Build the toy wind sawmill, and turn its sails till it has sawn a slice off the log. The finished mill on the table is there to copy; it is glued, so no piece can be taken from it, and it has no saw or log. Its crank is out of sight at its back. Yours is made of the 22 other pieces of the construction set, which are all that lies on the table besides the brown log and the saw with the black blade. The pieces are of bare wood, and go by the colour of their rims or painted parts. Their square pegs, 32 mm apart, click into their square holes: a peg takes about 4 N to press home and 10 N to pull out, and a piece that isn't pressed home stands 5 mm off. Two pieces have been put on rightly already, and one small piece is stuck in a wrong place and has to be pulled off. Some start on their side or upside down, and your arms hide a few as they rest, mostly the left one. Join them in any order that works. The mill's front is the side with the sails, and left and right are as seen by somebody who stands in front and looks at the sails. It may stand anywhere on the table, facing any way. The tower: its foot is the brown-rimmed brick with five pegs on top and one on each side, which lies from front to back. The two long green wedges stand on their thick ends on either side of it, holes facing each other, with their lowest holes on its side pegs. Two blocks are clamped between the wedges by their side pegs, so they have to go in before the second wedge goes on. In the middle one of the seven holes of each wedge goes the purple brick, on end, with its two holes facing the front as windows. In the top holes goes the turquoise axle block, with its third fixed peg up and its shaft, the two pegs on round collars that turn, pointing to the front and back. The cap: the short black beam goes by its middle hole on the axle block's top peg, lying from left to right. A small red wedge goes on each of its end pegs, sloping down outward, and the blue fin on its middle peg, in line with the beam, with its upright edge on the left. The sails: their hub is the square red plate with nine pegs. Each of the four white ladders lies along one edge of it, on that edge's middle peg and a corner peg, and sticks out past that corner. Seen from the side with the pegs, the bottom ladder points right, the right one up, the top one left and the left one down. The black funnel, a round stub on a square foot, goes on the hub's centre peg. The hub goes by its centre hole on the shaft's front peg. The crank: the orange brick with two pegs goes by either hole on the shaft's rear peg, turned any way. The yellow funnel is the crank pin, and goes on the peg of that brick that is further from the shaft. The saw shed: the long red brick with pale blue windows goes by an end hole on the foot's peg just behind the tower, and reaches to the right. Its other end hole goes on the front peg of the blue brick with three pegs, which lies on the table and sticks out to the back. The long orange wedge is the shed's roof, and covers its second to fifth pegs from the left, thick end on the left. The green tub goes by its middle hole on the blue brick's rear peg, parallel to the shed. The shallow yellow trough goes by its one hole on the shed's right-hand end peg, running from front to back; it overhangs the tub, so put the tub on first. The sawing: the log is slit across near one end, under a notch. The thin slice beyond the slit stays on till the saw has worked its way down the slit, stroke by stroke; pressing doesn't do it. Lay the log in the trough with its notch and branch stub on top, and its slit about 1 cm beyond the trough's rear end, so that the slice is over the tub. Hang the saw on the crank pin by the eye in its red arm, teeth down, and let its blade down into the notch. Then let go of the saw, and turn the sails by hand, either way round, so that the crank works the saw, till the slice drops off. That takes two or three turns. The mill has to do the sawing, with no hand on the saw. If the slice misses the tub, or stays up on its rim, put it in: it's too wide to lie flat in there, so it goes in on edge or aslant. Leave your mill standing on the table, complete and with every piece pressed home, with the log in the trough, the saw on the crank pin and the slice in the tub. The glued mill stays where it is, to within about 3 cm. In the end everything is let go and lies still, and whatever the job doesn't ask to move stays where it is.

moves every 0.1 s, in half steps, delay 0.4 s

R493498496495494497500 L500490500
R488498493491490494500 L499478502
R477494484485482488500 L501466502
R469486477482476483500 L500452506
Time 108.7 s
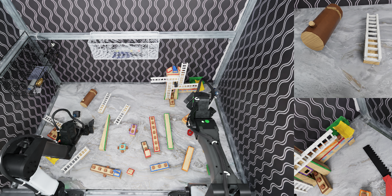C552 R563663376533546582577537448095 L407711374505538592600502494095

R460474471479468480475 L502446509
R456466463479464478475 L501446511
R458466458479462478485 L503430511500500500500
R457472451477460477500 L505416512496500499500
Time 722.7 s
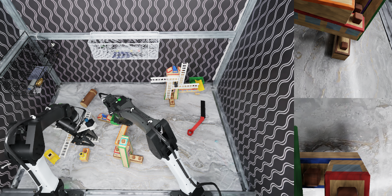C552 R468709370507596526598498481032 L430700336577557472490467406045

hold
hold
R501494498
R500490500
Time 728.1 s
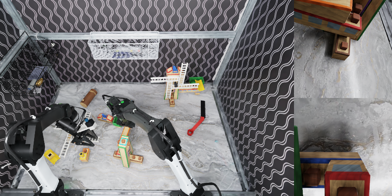C552 R471711369506596526598499481032 L430700336577557472490467406045

R506504502
R503502505
R501500504
R501502504
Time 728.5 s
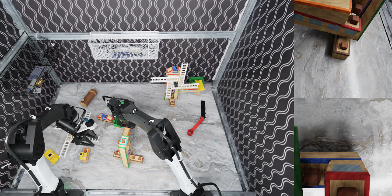C552 R471713368507597525598498481032 L430700336577557472490467406045

R501504504
R501506504
R501506504
R501508504
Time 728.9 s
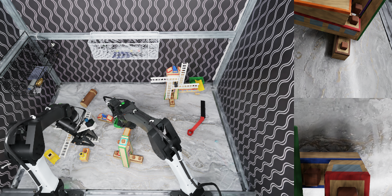C552 R471714368506597525598498481032 L430700336577557472490467406045

R503510505
R503512505
R503514505
R503516505
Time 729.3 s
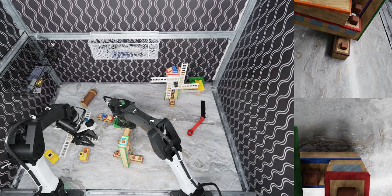C552 R471714368506597525598499481032 L430700336577557472490467406045

R503516505
R503516505
R503514505
R503514505
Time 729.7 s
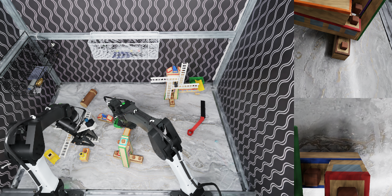C552 R471714368505597525598500481032 L430700336577557472490467406045

R503514505
R503512505
R503510505
R503508505
R503508505
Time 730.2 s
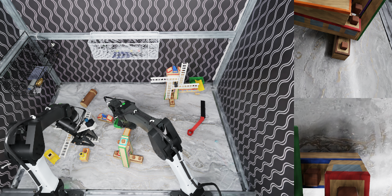C552 R471715368505597525598500481032 L430700336577557472490467406045

R503508505
R503508505
R503508503
R501508502
R502508501
R501508498
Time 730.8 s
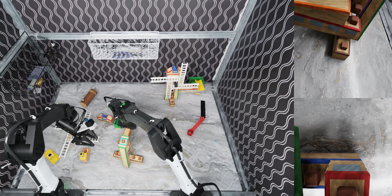C552 R471715368505597525598500481032 L430700336577557472490467406045

R499502496
R499500496
R499500496
R499500496
